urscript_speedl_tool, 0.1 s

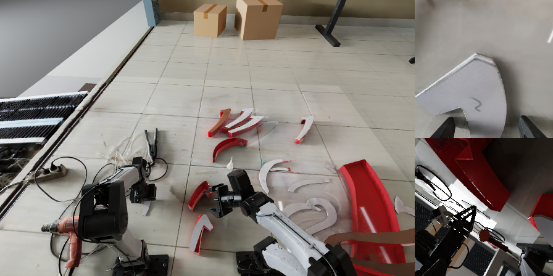R 7 730 319, -75 62 23, 19 54 -82, 70. L -276 841 368, 0 100 -1, 99 1 13, 59. Camera 854, 1 74 67, 100 -1 0

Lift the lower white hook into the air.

speedl(in_tool([0.026, -0.088, -0.021, 0.47, -0.42, -0.27]), a=5) # right
rq_move(67) # right
speedl(in_tool([0.000, 0.000, 0.000, 0.02, -0.04, 0.03]), a=5) # left
rq_move(108) # left
